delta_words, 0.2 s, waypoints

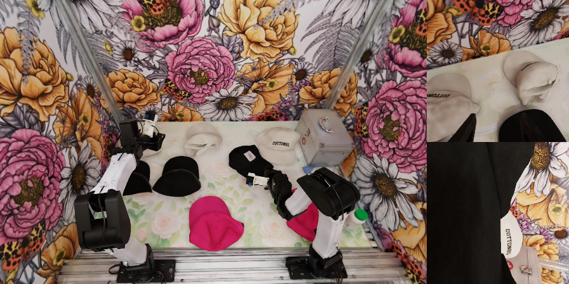R 244 812 532, -6 27 96, -1 -96 27, 5. L -245 650 599, 26 51 82, 95 2 -31, 50. Camera 866, -1 76 65, 100 1 0

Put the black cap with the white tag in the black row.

R right 1 up 5 near 3 tipnear 2 tipright 1 close 5 L right 1 up 7 near 7 tipright 3
